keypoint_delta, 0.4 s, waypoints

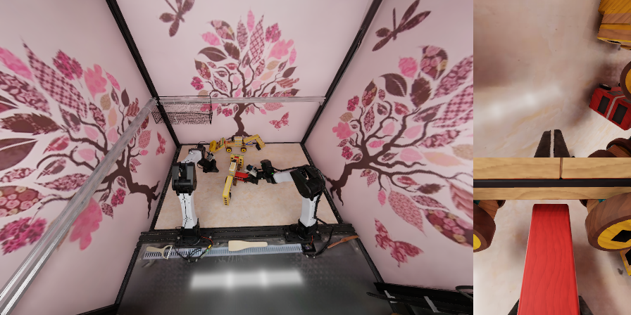R 69 825 506, -85 49 19, 22 0 98, 36. L -142 810 550, 57 82 4, 82 -57 4, 0. Camera 871, 0 77 64, 100 0 0

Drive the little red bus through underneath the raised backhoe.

R545502485509504527493504457 L499500501502500498502500498
